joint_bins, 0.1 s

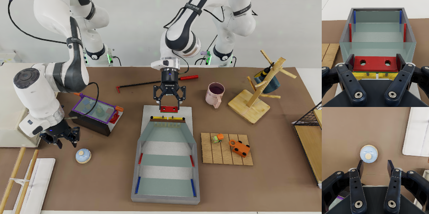R joints 7 24 -7 -91 4 125 -5, 713 -365 134, 14 1 -99, 10 -100 0, 51. L joints -48 6 3 -126 100 146 -124, 557 39 159, 87 -2 -50, -3 -100 -1, 76. Camera 1060 -9 886, -58 1 -82, 1 100 1

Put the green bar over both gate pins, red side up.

128 128 128 128 128 128 128 147 128 130 128 128 130 128 126 104
